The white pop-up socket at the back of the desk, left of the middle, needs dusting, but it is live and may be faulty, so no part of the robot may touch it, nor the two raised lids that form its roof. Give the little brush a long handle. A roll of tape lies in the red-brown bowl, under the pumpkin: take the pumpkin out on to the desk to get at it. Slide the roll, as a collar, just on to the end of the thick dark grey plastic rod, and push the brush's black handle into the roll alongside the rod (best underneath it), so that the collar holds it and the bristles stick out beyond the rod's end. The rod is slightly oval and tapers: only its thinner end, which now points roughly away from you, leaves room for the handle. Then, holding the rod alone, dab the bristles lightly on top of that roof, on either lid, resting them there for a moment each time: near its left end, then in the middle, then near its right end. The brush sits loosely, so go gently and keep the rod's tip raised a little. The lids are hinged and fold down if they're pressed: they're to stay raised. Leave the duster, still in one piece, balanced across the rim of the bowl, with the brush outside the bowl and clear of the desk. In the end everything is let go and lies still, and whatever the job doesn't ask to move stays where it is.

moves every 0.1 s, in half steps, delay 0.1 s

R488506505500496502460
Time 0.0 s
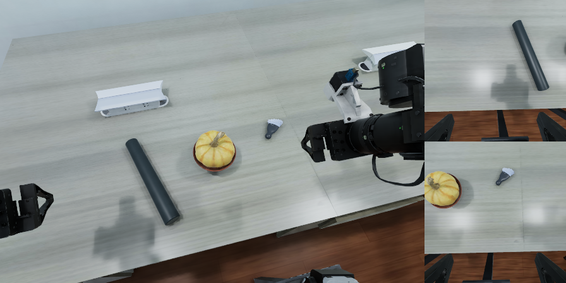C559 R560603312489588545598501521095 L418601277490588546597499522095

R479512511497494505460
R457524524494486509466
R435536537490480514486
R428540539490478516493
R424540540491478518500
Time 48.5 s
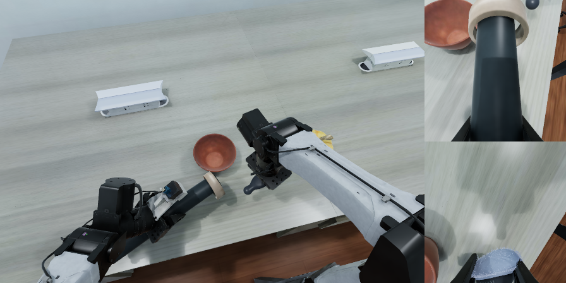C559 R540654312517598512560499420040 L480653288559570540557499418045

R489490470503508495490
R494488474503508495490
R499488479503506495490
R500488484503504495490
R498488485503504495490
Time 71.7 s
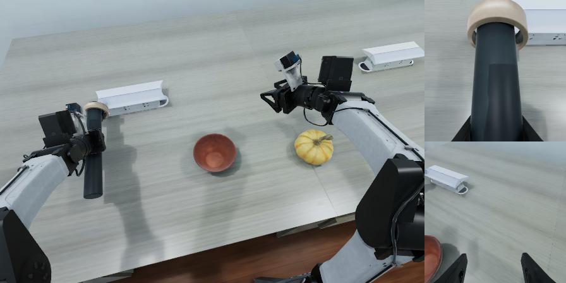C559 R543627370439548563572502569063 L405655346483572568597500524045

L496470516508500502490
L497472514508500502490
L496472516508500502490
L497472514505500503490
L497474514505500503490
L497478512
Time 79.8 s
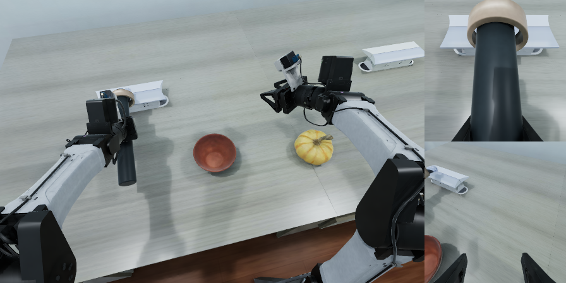C559 R543627370439548563572502569063 L429650354482568571597500524045

L563510520
L569518522
L567526519496496501490
L558530515496494501490
L539528510496494501490
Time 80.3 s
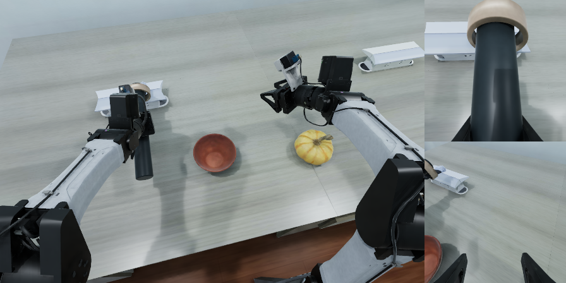C559 R543627370439548563572502569063 L444648359485566573598498521045

L529526507495492503490
L523526508495492503490
L521524507495492503490
L516526504495494503490
L509530498493494504490
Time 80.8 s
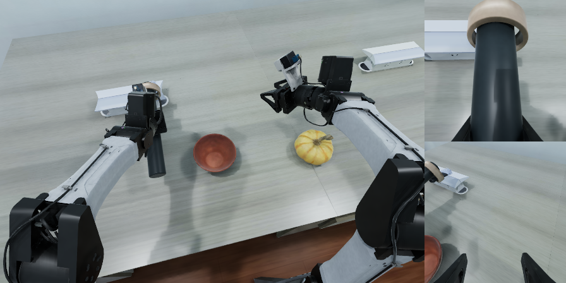C559 R543627370439548563572502569063 L451649361485566574598497522045

L505532497491494504490
L502532499491494504490
L500534498491496504490
L499536496491496504490
L498536493490496506490
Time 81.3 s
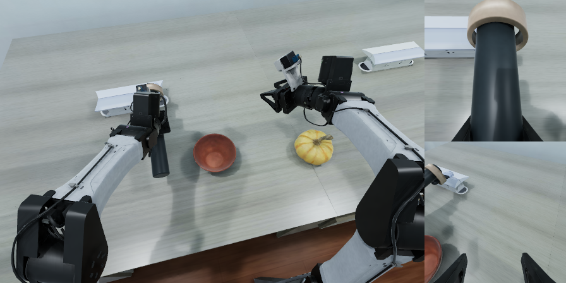C559 R543627370439548563572502569063 L453651361485567572597498523045

L498534493491496504490
L497532495491496504490
L497530495493498504490
L497530495493498504490
L497530495493498504490
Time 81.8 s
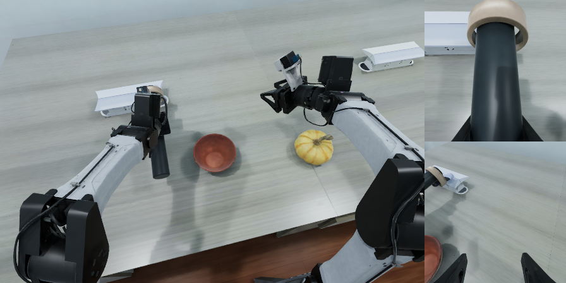C559 R543627370439548563572502569063 L453652361484569571597498523045

L497530495493498504490
L497530495493498504490
L497532495493498504490
L497532495493498504490
L497530495493496504490
L497528495493498504490
L499516496495498503490
hold
L500496500
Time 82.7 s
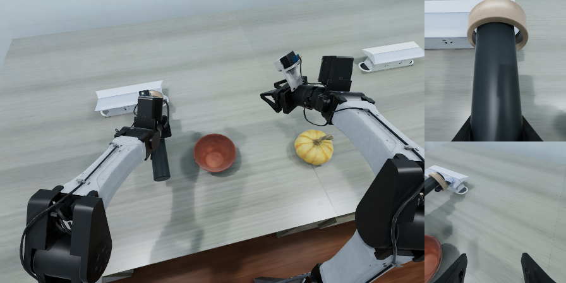C559 R543627370439548563572502569063 L452657360483571569597501524045

L500496500
L500496500
L500496500
L500496500
L500496500
L500496500
L500496500
L500496500
L500496500
L500496500
L500490500
L500482500
L500470502
L500458502
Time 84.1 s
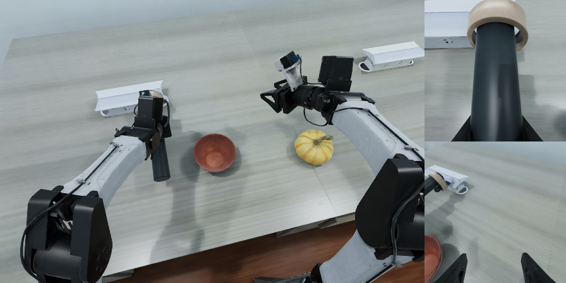C559 R543627370439548563572502569063 L452656360482571568597502524045

L500458502
L500460500
L499470498
L499474498
L500476498
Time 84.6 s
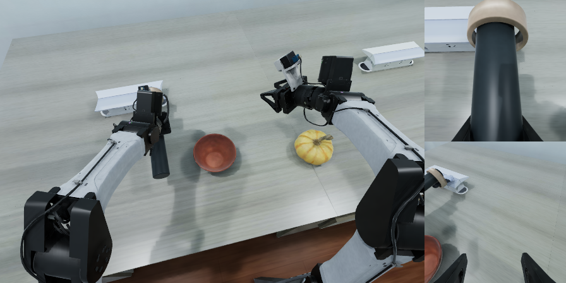C559 R543627370439548563572502569063 L452653360482572567597502524045

L500476500
L500474500506500500490
L500474502506500500490
L500474502506500500490
L500476502506500500490
L500480502
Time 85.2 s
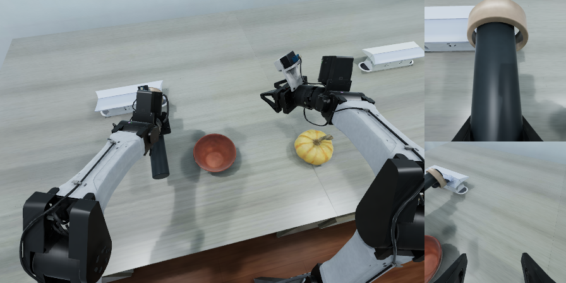C559 R543627370439548563572502569063 L452652360482572567597502524045

L500488500
hold
L500506500
L500508500
L500508500
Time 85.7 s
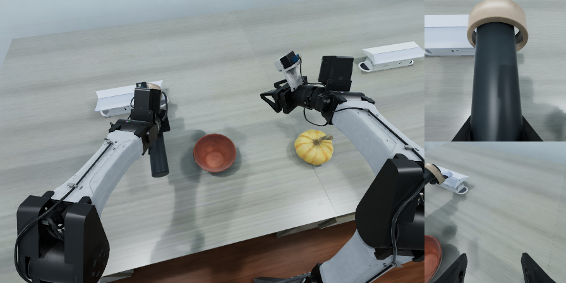C559 R543627370439548563572502569063 L452649360482570569597501524045

L500510498
L500510498
L499510498
L499510498
L500510498
L500508498
L500508498
L500508498
L500506498
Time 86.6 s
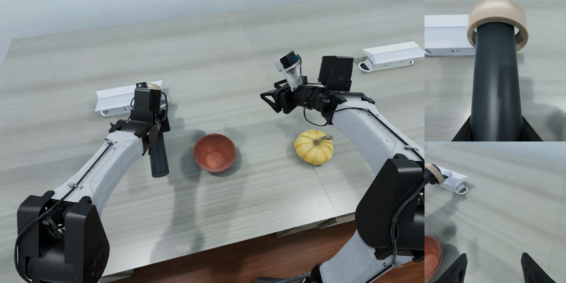C559 R543627370439548563572502569063 L452649360482570569597501524045

L500504500
L500504500
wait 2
L500502500
L500498500
L500492500
L502486500502500499490
L503476495
L505466489
L516458479504504499490
L524450469504506499490
L541450461504514499490
L553452462504518499490
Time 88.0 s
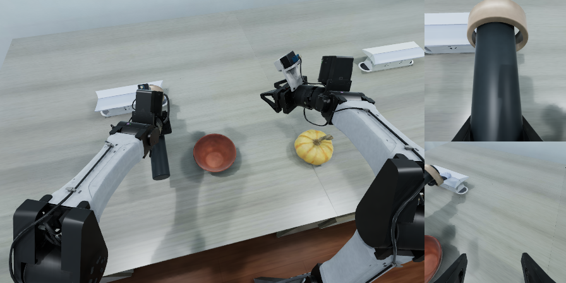C559 R543627370439548563572502569063 L455647357483570569598501522045

L569466464504526499490
L582476469502534499490
L593482474502538499490
L598482480503540497490
L571476487505532497490
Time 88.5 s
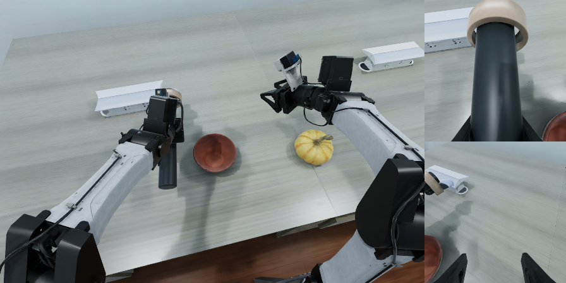C559 R543627370439548563572502569063 L469646351494571570600502507045

L569474487505532497490
L574472486507534498490
L561472489507528496490
L574474484505532495490
L583474482505536495490
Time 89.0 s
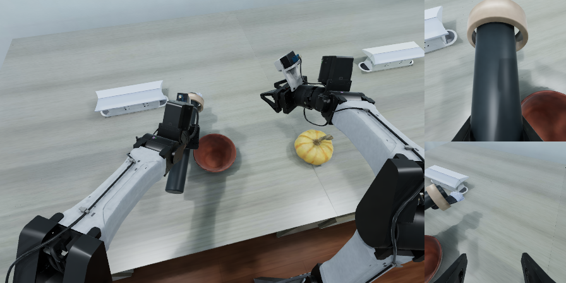C559 R543627370439548563572502569063 L481647348505572570600502490045

L565472488505530495490
L571476487505532495490
L571478487505532497490
L558478492505526497490
L557486494503526497490
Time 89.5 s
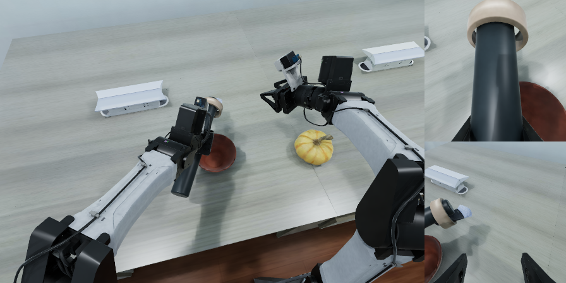C559 R543627370439548563572502569063 L494647344517572567596502473045

L550492496503522497490
L543496501503520497490
L538504504501516496490
L533510506499514496490
L529516507499512498490
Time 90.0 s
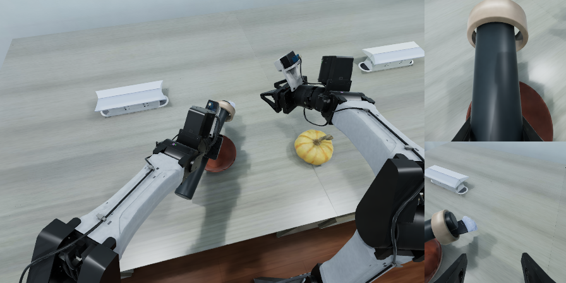C559 R543627370439548563572502569063 L500647342524572565593502464045

L525514508499510498490
L521512507499510496490
L518510509501508496490
L516512510499508496490
L514516510499506498490
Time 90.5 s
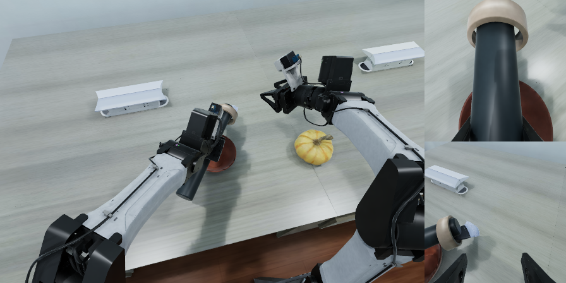C559 R543627370439548563572502569063 L502650341525573564592502462045

L515520508499506498490
L513514507499506498490
L515508508501506496490
L513506507501506496490
L513506507499506496490
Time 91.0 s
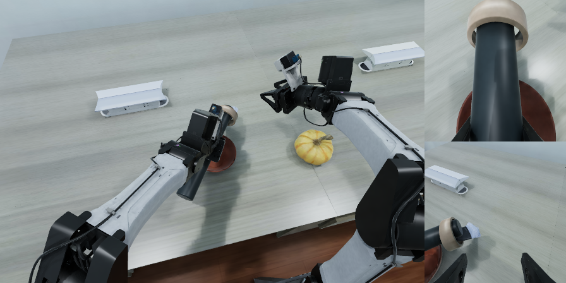C559 R543627370439548563572502569063 L502652342525573563592502462045

L513508505499506498490
L511510505499506498490
L511506505
L509498506
L507490506
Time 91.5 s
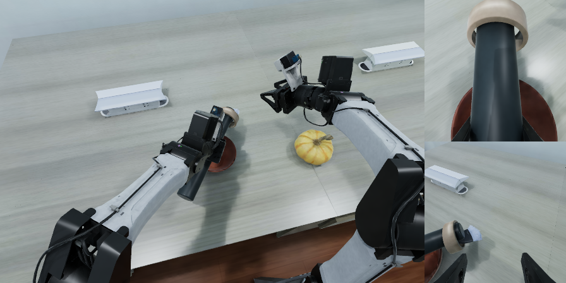C559 R543627370439548563572502569063 L503654342526574562592501460045

L503488505
L501492502
L498496500
L498498500
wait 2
L500500500
L502504500498500501490
L506512500495500503490
L510518501493500504490
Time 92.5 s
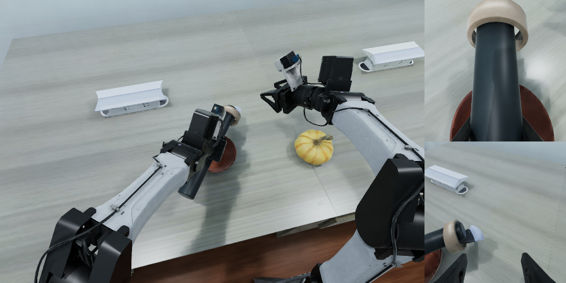C559 R543627370439548563572502569063 L504652343528573562591501459045

L509526496491500504490
L506538491488500505490
L503540488486498507490
L501536490488498505490
L501532490488498505490
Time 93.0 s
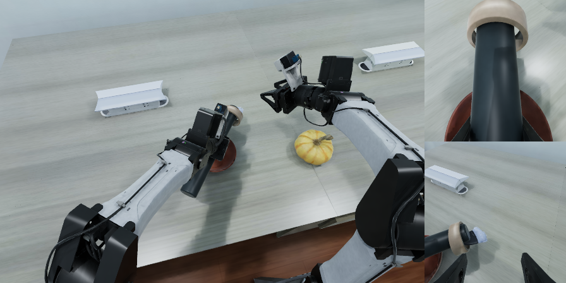C559 R543627370439548563572502569063 L506654344528574561591501458045

L499530489488498505490
L498528491488498505490
L496528491488498505490
L497526489491498504490
L497522489491498504490
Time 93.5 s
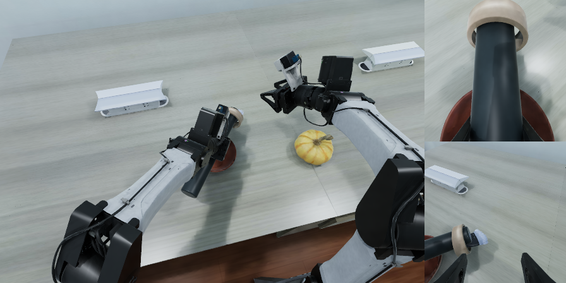C559 R543627370439548563572502569063 L506656344527576559591501458045

L496522491493498502490
L496520491493498502490
L496520491493498502490
L496520491493498502490
L498518491493498502490
L500512494
L499506496
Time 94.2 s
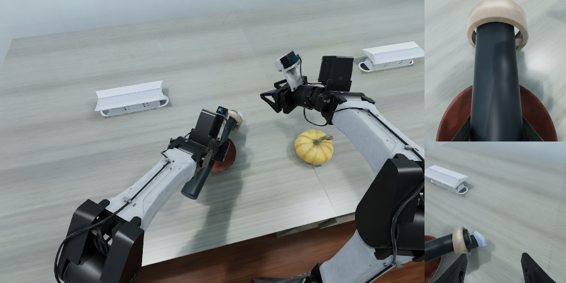C559 R543627370439548563572502569063 L506658343526578557591500458045

hold
hold
hold
L498498500500500500532
L498498500502500500532
L498498501502500500528
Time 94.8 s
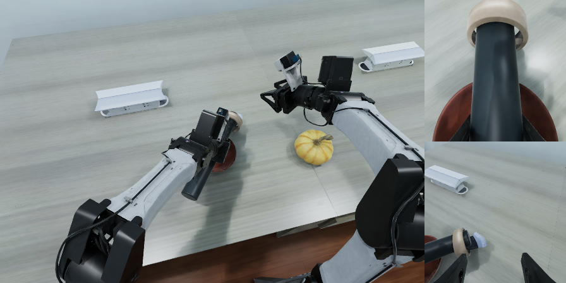C559 R543627370439548563572502569063 L506659342526579556591500458061

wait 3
L497494495
L498486493
L495468488
L492450483
L486422467
L478396455
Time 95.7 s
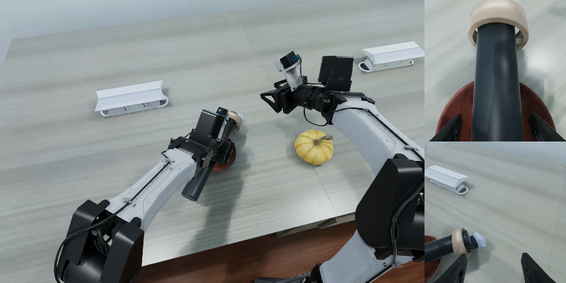C559 R543627370439548563572502569063 L506657342525579556591500459076

L471376435
L463378418
L460398407493500502500
L460418407491500504500
L466450421488500505500
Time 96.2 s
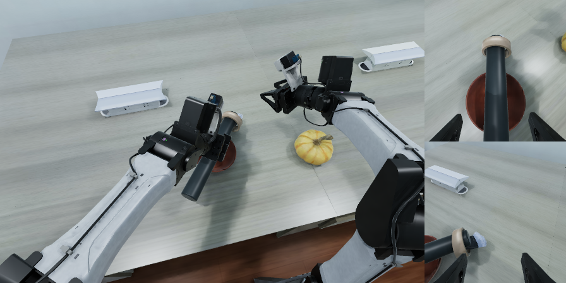C559 R543627370439548563572502569063 L502633333527575561591500459076

L472474433486500507500
L481498454486500507500
L488512468488500505500
L493510478491500504500
L494506482
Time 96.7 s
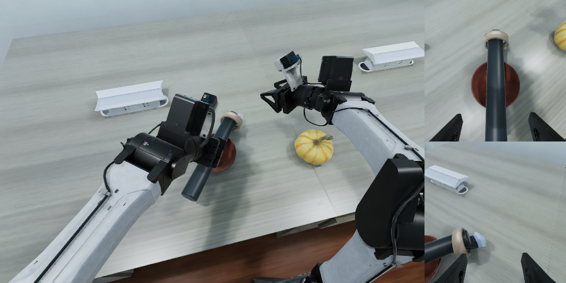C559 R543627370439548563572502569063 L498625324526577558591500459076

L496504484
L495502486
L497500487
L498498491
L498498493
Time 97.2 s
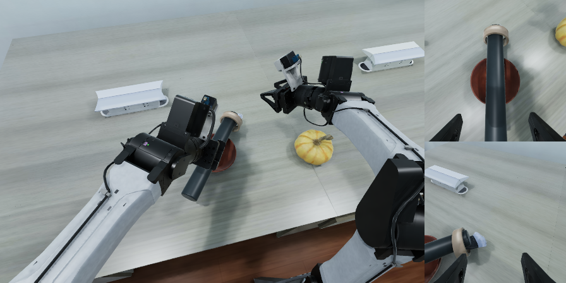C559 R543627370439548563572502569063 L497626323525579556591500459076

hold
hold
hold
hold
hold
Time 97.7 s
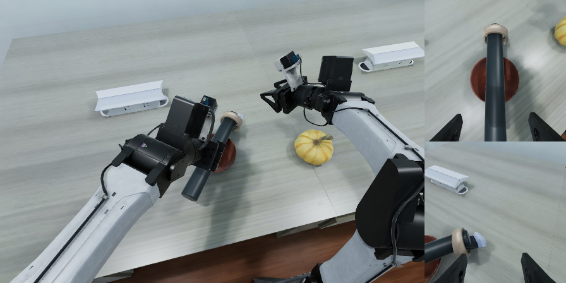C559 R543627370439548563572502569063 L497625322525579556591500459076

hold
hold
hold
hold
hold
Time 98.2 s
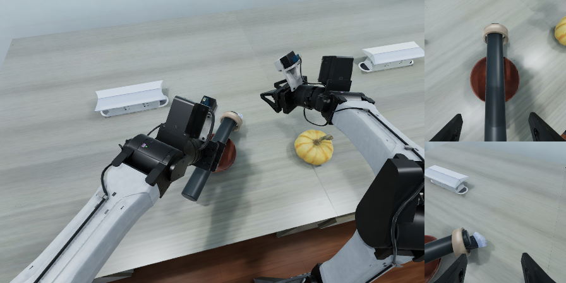C559 R543627370439548563572502569063 L497626322525579556591500459076

hold
hold
hold
hold
hold
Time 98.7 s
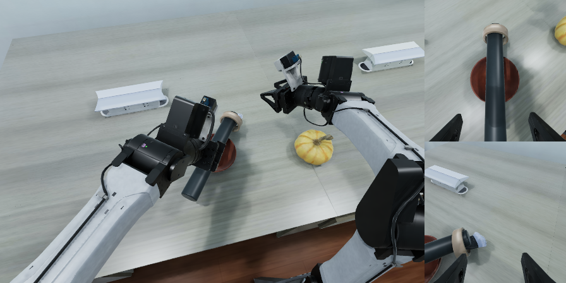C559 R543627370439548563572502569063 L497626322525579556591500459076

done
